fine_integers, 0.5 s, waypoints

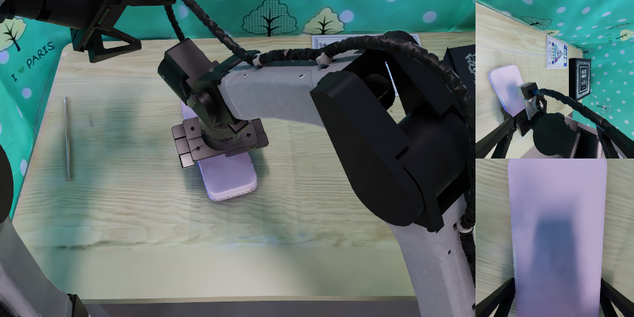R 347 72 22, 32 11 -94, 31 -95 0, 92. L 396 151 245, 34 -74 -59, 2 -62 79, 93. Camera -109 -3 690, 55 6 -84, 3 -100 -4
34662,7221,2179,-30021,-4837,-5161,9193,39624,15088,24464,22112,2085,3709,9320

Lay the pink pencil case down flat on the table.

34650,7198,1974,-30037,-4824,-5159,9277,39624,15088,24464,22112,2085,3709,9320
